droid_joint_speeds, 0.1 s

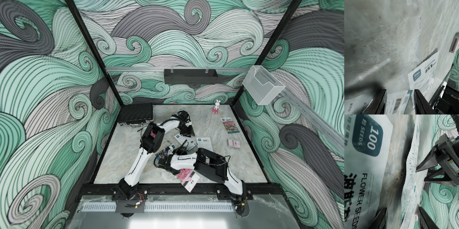R joints 70 130 78 -56 61 21, 249 -29 26, 79 -43 -44, 39 -21 90, 38. L joints -36 142 114 -43 39 -29, 371 -100 25, -17 -65 -74, -17 -72 67, 37. Camera -54 60 795, 64 0 -77, 0 -100 0

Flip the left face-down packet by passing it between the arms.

[-0.13, -0.10, -0.12, 0.26, 0.10, -0.27, 0.58, 0.00, 0.00, 0.00, 0.00, 0.00, 0.00, 0.58]
